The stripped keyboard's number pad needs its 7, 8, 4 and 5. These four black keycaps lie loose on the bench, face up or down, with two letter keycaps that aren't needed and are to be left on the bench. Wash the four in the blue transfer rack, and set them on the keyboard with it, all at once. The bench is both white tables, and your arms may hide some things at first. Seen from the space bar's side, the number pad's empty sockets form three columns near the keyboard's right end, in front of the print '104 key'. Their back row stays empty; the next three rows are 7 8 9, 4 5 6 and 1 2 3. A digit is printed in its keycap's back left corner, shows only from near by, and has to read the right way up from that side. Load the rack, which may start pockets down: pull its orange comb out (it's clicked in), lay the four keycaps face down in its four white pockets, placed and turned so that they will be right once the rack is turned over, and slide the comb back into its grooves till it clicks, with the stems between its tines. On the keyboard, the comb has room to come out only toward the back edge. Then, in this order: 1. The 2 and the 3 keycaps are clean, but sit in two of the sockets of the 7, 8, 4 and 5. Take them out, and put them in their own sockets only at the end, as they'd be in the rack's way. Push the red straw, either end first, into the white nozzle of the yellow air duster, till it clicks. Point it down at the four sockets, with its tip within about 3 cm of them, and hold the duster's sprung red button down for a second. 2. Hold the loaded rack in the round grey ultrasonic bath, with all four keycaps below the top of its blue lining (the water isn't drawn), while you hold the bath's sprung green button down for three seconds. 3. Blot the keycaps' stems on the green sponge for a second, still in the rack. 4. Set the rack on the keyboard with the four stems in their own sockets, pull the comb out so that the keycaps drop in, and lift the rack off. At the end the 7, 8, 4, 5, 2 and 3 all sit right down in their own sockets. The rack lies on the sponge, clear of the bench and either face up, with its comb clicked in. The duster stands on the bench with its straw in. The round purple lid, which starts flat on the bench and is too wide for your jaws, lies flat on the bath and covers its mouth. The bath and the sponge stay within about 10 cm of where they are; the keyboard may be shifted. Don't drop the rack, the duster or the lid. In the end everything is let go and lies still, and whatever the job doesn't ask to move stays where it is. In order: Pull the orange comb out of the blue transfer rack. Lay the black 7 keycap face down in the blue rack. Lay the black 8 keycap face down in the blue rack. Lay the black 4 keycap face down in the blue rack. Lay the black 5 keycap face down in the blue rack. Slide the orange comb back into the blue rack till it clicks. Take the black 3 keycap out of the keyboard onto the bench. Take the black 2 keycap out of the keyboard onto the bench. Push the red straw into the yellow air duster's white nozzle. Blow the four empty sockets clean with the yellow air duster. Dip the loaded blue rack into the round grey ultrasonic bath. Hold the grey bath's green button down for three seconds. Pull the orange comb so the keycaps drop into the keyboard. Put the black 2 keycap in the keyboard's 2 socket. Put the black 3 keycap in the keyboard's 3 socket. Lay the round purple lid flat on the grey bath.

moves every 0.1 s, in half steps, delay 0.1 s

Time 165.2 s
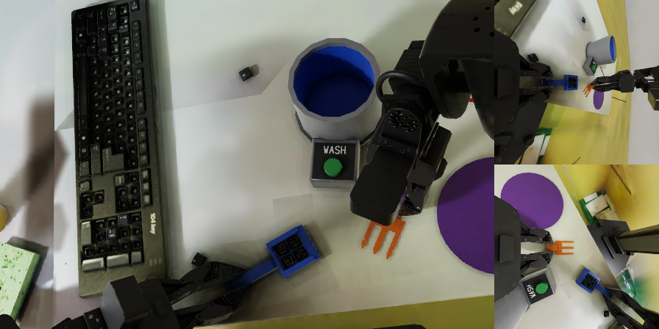C568 R506708296487596473410500543016e558600260 L456708274573558538546500411015e356625197

R500500500500500500486 L502500500500500500486
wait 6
R500490500 L500488500
R500478500 L500476500
R497448505506498507490 L495450505499500496490
R492424510510496516490 L488430511496502493490
R480406519521490538490 L470420523490508484490
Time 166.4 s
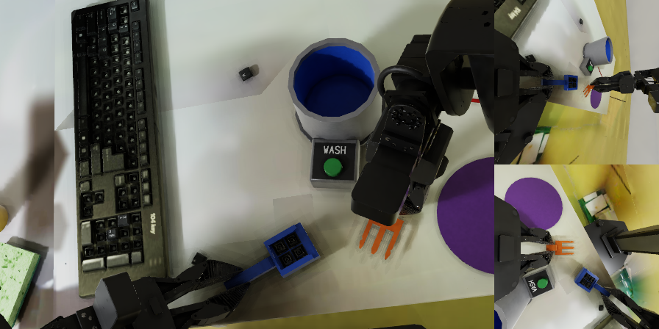C568 R504697296478595478409488540016e564594257 L455697275576555534544494411015e352623198

R466398522530484557490 L457420535486510476490
R470400523535484562490 L441422548486510476490
R470402521535484562490 L441422548486510476490
R470406519538486559490 L440426551486510476490
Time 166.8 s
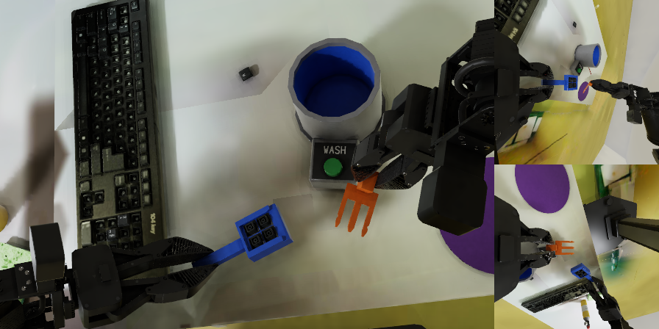C568 R496678300442581493420445522016e572586250 L447683280587545522535477409015e345619202

R469410524540490556490 L441426548484510477490
R468414514544492556490 L441426548484510477490
R467418516546494555490 L441426547484510477490
R467426508547496553490e515492460 L441428547484508475490e498496537
